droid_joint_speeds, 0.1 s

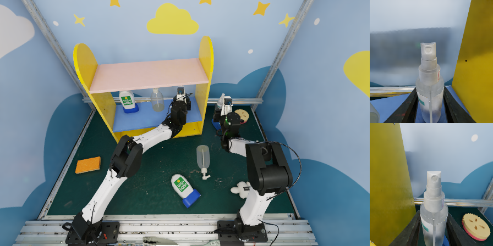R joints 6 107 55 52 2 0, 538 -262 224, 100 6 -1, 6 -100 0, 42. L joints -39 149 125 27 -36 0, 613 -55 231, 100 -4 4, -4 -100 3, 42. Camera -52 -56 800, 63 -2 -78, -1 -100 2

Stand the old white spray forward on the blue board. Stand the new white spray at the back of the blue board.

[0.00, 0.00, 0.00, 0.00, 0.00, 0.00, 1.00, -0.01, 0.00, 0.00, 0.00, -0.04, -0.01, 1.00]
